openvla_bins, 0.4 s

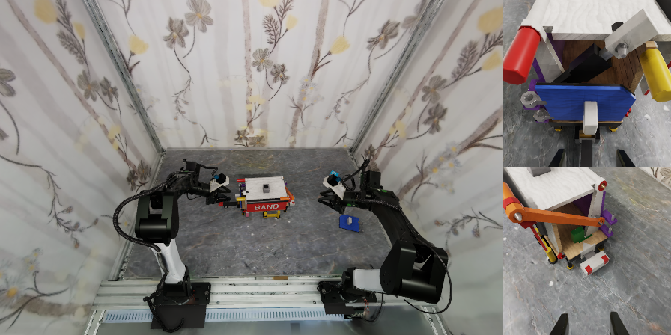R 287 122 835, -72 5 69, 49 -67 55, 31. L -105 123 908, 86 28 43, 8 76 -65, 37. Camera 893, 1 -64 -77

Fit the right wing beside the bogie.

128 128 128 128 128 128 82 128 128 128 128 128 128 102
